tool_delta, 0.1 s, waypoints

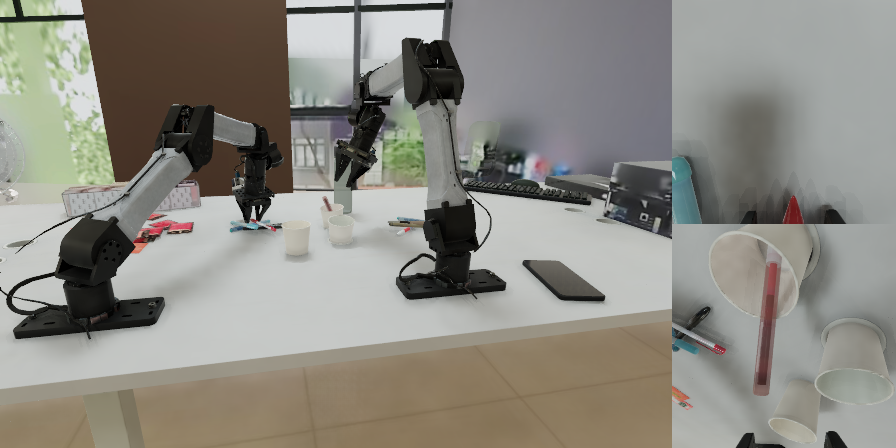R 20 183 951, -43 90 -10, 80 33 -51, 36. L -246 313 1026, -16 97 18, 77 1 64, 35. Camera 329, 0 31 95, 100 0 0

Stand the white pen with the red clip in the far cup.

R494517485494500479501 L500500501499500500499
